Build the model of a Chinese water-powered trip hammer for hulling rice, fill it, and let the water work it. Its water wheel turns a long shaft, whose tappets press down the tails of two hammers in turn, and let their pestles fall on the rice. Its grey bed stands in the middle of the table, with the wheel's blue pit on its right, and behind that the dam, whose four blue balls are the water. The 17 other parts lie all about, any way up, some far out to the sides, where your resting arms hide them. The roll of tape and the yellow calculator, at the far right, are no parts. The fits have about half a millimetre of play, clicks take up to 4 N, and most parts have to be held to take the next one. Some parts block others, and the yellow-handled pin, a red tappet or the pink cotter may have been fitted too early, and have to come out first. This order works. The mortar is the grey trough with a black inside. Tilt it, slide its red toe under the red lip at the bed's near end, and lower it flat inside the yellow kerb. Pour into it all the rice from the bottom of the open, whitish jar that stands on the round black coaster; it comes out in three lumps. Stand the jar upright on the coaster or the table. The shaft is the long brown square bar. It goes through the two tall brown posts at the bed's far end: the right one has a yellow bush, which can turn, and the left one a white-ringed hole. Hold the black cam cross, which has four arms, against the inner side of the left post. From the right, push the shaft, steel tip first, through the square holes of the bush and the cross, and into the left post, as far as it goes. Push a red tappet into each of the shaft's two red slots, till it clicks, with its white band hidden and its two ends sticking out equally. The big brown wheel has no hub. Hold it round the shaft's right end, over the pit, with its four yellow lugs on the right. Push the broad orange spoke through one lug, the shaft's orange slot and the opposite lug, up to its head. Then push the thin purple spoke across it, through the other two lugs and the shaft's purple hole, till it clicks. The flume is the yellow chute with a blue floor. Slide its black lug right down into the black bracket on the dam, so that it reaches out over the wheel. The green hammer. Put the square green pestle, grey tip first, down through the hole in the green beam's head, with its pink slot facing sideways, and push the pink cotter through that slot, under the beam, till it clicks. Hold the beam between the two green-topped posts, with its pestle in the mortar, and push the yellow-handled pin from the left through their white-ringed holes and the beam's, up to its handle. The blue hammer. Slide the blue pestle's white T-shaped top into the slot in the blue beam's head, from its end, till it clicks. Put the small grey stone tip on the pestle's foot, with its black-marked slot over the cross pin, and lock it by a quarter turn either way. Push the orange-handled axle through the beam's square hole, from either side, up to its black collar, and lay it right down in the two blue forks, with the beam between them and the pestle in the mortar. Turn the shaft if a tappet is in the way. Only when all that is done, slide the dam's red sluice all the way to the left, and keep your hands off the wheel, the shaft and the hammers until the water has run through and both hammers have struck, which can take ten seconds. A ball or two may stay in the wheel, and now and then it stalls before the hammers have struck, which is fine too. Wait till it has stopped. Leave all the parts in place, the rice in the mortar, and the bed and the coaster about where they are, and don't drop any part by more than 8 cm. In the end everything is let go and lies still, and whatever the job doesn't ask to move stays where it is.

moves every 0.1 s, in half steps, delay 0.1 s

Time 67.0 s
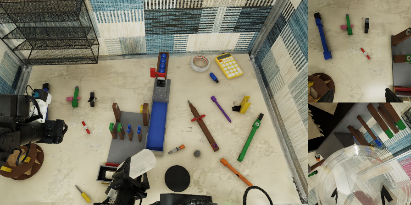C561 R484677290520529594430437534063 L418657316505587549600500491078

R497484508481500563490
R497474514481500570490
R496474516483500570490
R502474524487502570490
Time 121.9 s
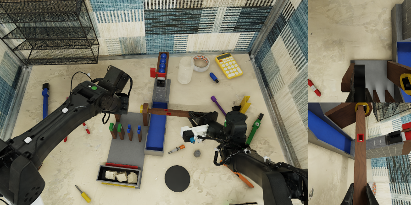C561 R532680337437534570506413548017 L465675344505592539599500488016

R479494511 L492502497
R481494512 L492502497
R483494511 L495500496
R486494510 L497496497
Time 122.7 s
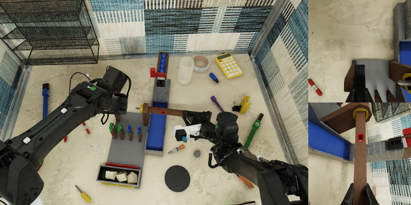C561 R526680337438533571507412547017 L464676344505592539599500488016

R487498506
R494500504
R496500505
R496500505
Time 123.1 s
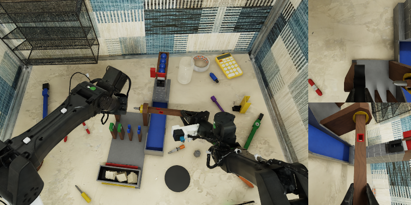C561 R525680338438533571507412547017 L464676344505592539599500488016

R496500505
R497500503
R499500502
R501500503
R490492509507500498490
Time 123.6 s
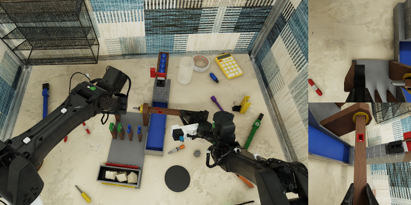C561 R524679338438533571507412547017 L464676344505592539599500488016

R482486515515504499490
R471486515520504499490
R472486513520506499490
R481488510517506500490
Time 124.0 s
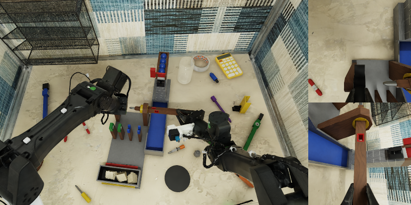C561 R520679339437531571505410543017 L464676344505592539599500488016

R488490508513504500490
R492494505510504502490
R490496503508502501490
R489498502506502500490
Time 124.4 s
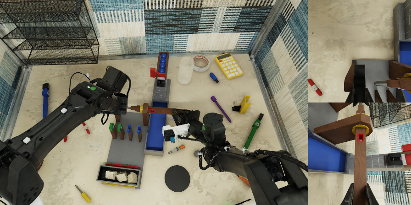C561 R516679339437528573505408540017 L464676344505592539599500488016

R489500500
R492502499
R496502500
hold
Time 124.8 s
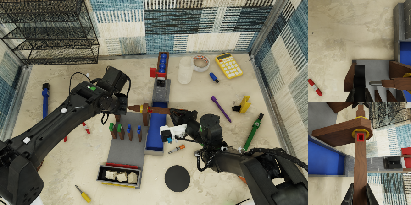C561 R514679340438527573504407538017 L464676344505592539599500488016

hold
hold
L503498499496500500490
L503498499
R497502501
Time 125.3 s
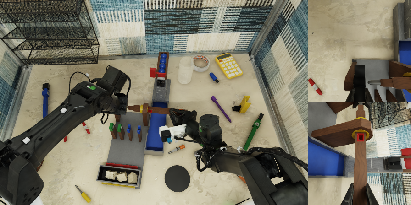C561 R514679340438526574504407537017 L464675344505592539599500488016

R490500503 L500512496493498502490
R488500504 L498518495493498502490
R486500503 L499516497
R485500505 L502514501
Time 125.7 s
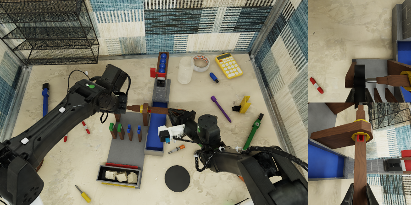C561 R513679340438526574505407537017 L464674343505592538599500488016

R482500504499502502490 L504510501
R500500500500500500490 L500500500500500500490
hold
hold
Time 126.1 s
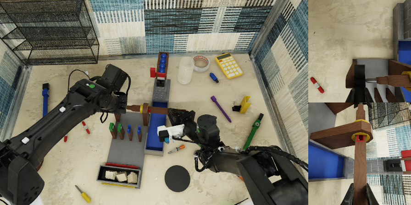C561 R513679340438526574505407536017 L464674343504592538599500488016

hold
R504500500
R511502500497502501490
R511502500 L502504501
R509502499 L504506501
R505502498 L504510501
R505502498 L504512501498500499490
R505502498 L504512501
R505502498 L504512501
R505502498 L502504501
R503500497
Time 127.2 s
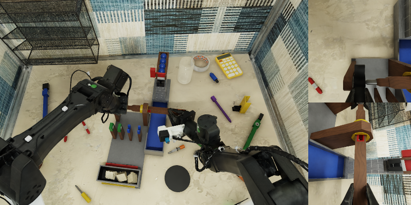C561 R513679340438526574505407537017 L465676343505593536599500488016

hold
hold
hold
hold
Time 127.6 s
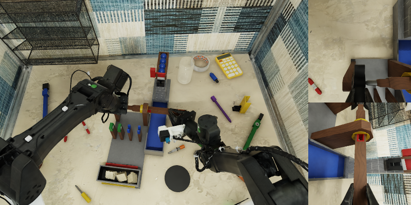C561 R513680340438526574506407537017 L465676343505593536599499488016

hold
L496498499
L496496499
L497496501
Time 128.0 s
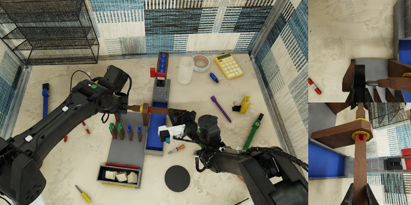C561 R513679340438527574506408538017 L465676343505593536599499488016

L497496501
L497494501
L497494501
L500494500
L500496500
L500496500
L497496501
L497496501
L500496500
L500496500
L500496500
L497496501
L500496500
L500496500
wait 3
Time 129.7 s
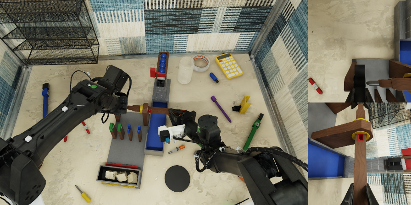C561 R513679340438527574505408538017 L464676344504593537599500488016

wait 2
R493500502
R486500503
R483500505
R479500505
R481500506
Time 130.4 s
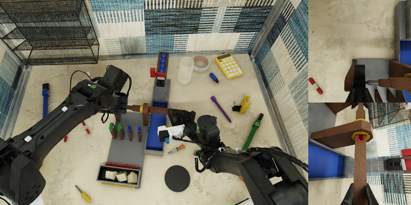C561 R513679339439526575505407537017 L464676344504593537599500488016

R478500507
R474502507 L503498499
R474502507
R478502507
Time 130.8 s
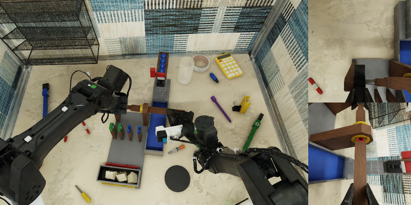C561 R511679339440527575505407537017 L464676344504593537599500488016

R480502508
R480502508
R480502508
R480502508
R480502508
R480502508
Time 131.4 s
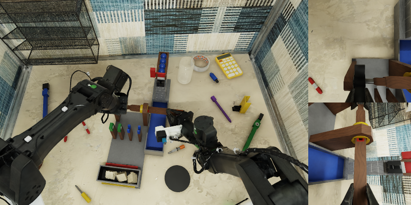C561 R511679339440527576505407537017 L464676343504593537599500488016

R480502508 L501496503
R480502508 L501496503
R480502508
R480502508
R480502508
R480502508
R483500505499494504490
R488498504500492504490
R482500504499492504490
R473500503499492504490
R471500502499492504490
R473500505499492504490
R473500505499492504490
R473500503499492504490
R473500503499492504490
R473500503499492504490
R473500503499492504490
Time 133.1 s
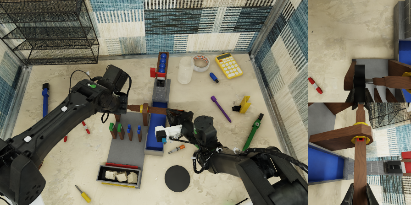C561 R511679340440527575505407537017 L464675343504593537599500488016

R478500502499494504490
R492500499
hold
hold
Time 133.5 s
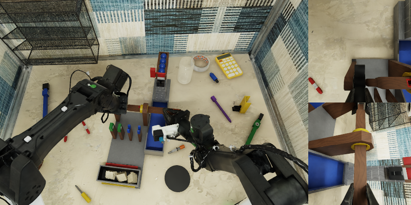C561 R508679340438526574505407537017 L464675343504593537599500488016

R494500500
R491500501500500500490
R485498501
R482498502
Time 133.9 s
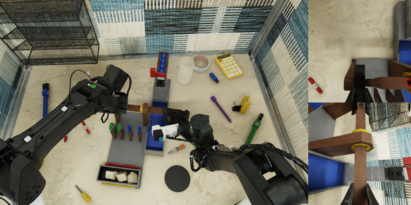C561 R508679340438526574505407537017 L464675343504593537599500488016

R480498501
R478498501
R478498501502498501490
R474496501
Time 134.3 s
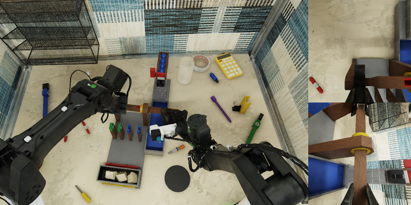C561 R506679340438526574506408538017 L464675343504593537599500488016

R500500500500500500490
hold
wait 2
L501500503501500498524
L501500503501500498524
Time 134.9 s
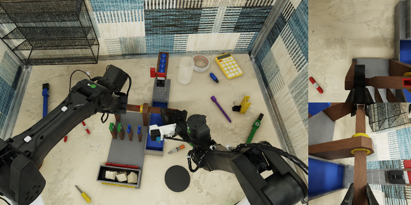C561 R506680341438526574506407537017 L464675343504593537599500488018

L502500501500500500519
hold
L497502497
L494506498
